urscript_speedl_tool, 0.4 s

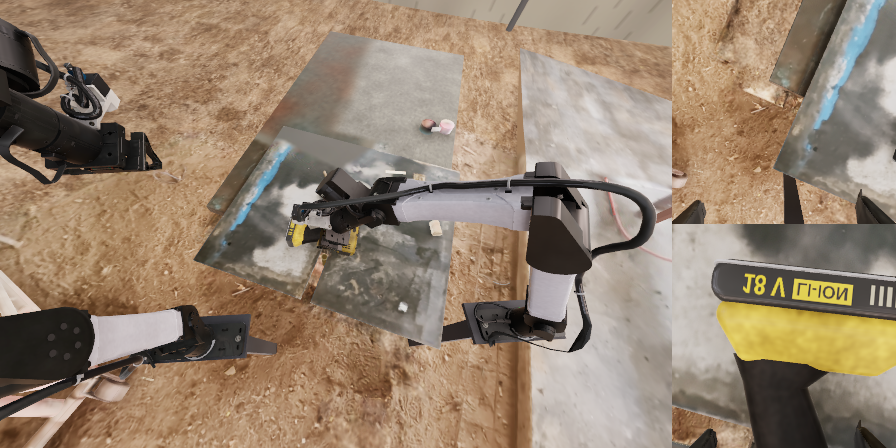R -27 569 291, -52 84 14, 6 -12 99, 72. L -361 332 301, -3 91 42, 100 -1 9, 82. Camera 648, 2 87 49, 100 -2 0

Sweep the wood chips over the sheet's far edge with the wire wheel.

speedl(in_tool([-0.001, 0.001, 0.025, 0.00, 0.00, 0.00]), a=5) # right
rq_move(73) # right
speedl(in_tool([0.000, 0.000, 0.000, 0.00, 0.00, 0.00]), a=5) # left
rq_move(26) # left
